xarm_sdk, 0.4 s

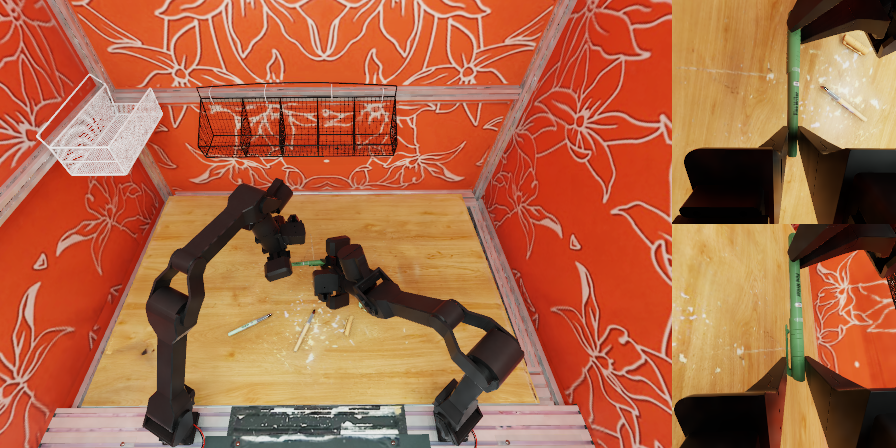R 362 -18 127, 68 54 -49, 59 -1 81, 14. L 356 84 149, -3 -23 -97, -98 -19 7, 7. Camera -128 -50 882, 64 0 -77, -1 -100 -1
right.set_servo_cartesian([362.2, -18.3, 127.2, 121.2, -19.1, 117.1])
right.set_gripper_position(135)
left.set_servo_cartesian([355.5, 83.9, 148.6, 175.6, -12.4, -77.8])
left.set_gripper_position(70)

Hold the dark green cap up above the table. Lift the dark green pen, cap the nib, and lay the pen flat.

right.set_servo_cartesian([360.5, -21.6, 129.1, 120.3, -20.3, 119.9])
right.set_gripper_position(0)
left.set_servo_cartesian([351.8, 87.0, 149.7, 174.8, -14.5, -78.6])
left.set_gripper_position(0)
